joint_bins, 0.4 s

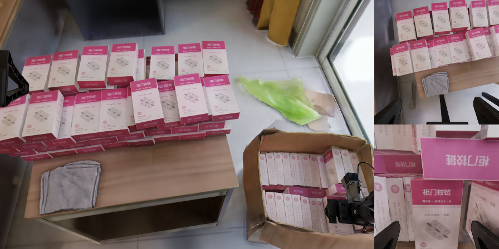R joints -41 159 62 17 -8 -38, 268 -451 -261, 21 0 -98, -3 -100 0, 92. L joints 14 77 99 -84 6 12, 274 299 325, 48 1 -88, 1 -100 -1, 92. Camera 52 -5 609, 51 6 -86, 6 -100 -3

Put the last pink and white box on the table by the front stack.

131 135 130 133 129 131 255 128 128 128 128 128 128 255
